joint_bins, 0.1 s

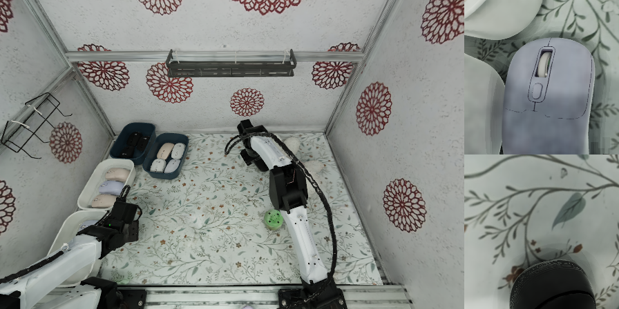R joints 17 151 138 -65 18 -9, 551 -180 41, 33 -23 -91, 36 -86 35, 68. L joints -12 65 21 -25 -30 -15, 218 341 40, 41 41 -81, 23 -91 -35, 67. Camera -59 -62 796, 64 0 -77, -1 -100 0

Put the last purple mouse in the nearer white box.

127 129 129 129 128 127 190 130 130 127 132 129 130 184
